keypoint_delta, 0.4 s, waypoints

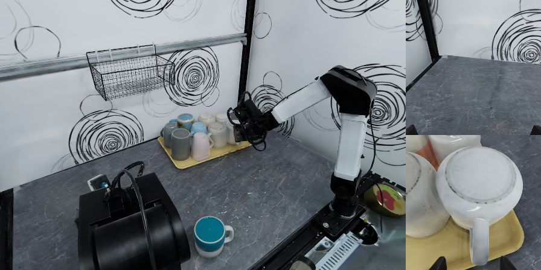R 162 524 825, -14 64 75, 98 0 18, 46. L -276 473 413, -74 12 66, 67 1 74, 94. Camera 615, 0 54 84, 100 0 0

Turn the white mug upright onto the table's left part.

R497529526506500501497501498
